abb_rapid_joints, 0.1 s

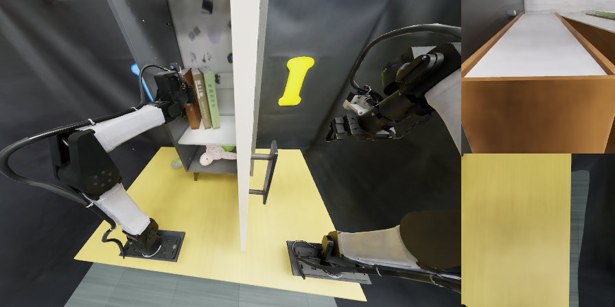R joints -13 77 99 -84 -6 -12, 278 -355 439, 49 0 -87, 1 -100 1, 92. L joints -14 96 89 5 -23 0, 529 251 531, 99 17 -3, 17 -99 -1, 41. Camera -98 -32 707, 73 11 -67, 9 -99 -6
T_ROB_R: MoveAbsJ [-13.1,77.2,99.2,-83.7,-5.8,-12.2], vmax, fine, tool0;
T_ROB_R: g_MoveTo 91.8;
T_ROB_L: MoveAbsJ [-13.9,96.3,89.1,5.0,-23.0,-0.1], vmax, fine, tool0;
T_ROB_L: g_MoveTo 40.9;

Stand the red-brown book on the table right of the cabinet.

T_ROB_L: MoveAbsJ [-14.9,93.5,87.8,4.1,-22.7,-0.4], vmax, fine, tool0;
T_ROB_L: g_MoveTo 29.6;
